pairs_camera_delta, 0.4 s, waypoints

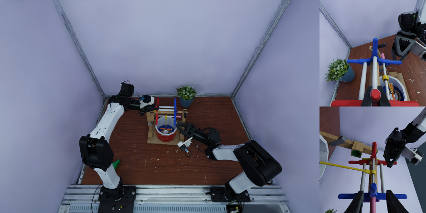R 105 109 766, -89 -42 19, -5 -32 -94, 37. L -17 7 746, 96 14 24, -5 93 -35, 10. Camera 895, -3 -64 -77

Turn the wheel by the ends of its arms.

R: position x=-13 y=-7 z=+5 rotation rx=-1.1 ry=+0.2 rz=+0.2 grip=+1 | L: grip=-10
